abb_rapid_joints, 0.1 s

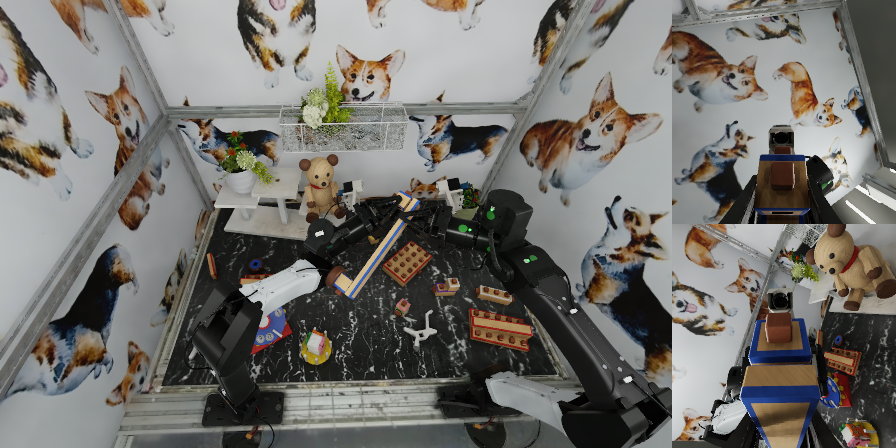R joints 17 64 72 -19 -43 57, 284 -94 416, 48 87 -15, 32 -33 -89, 31. L joints -41 98 69 59 26 -92, 325 -81 426, 30 -85 43, -34 33 88, 31. Camera -130 71 884, 65 -2 -76, -3 -100 0
T_ROB_R: MoveAbsJ [16.7,64.3,72.4,-19.2,-43.2,56.5], vmax, fine, tool0;
T_ROB_R: g_MoveTo 31.3;
T_ROB_L: MoveAbsJ [-41.0,98.2,68.6,59.1,25.9,-92.3], vmax, fine, tool0;
T_ROB_L: g_MoveTo 30.9;

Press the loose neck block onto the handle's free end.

T_ROB_R: MoveAbsJ [17.6,66.3,72.4,-17.4,-44.7,56.2], vmax, fine, tool0;
T_ROB_R: g_MoveTo 0.0;
T_ROB_L: MoveAbsJ [-43.1,97.8,68.2,58.7,31.0,-92.2], vmax, fine, tool0;
T_ROB_L: g_MoveTo 0.0;
